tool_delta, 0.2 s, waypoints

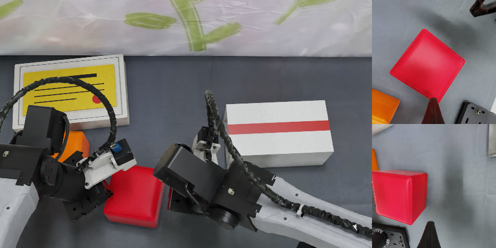R 1 836 211, -28 93 25, 95 31 -9, 0. L -142 830 212, 48 87 6, 43 -17 -89, 0. Camera 954, 0 92 39, 100 0 0

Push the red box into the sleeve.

R500470510506498500500 L502495489503500477500
